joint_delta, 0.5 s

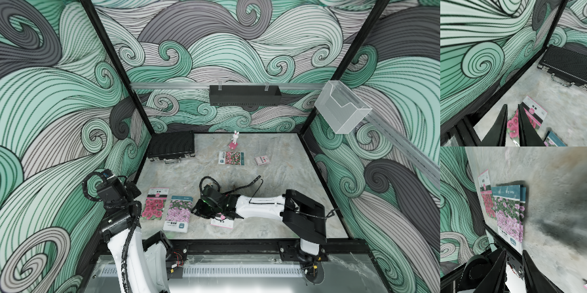R joints 67 112 66 2 -16 78, 147 179 67, 2 74 -67, -4 -67 -74, 21. L joints 34 37 42 -38 -8 -4, 196 462 231, 61 58 -54, 68 -74 -2, 15. Camera -55 60 795, 64 0 -77, 0 -100 0

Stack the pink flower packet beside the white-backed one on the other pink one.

R385433490381431400501 L315470511392379523501
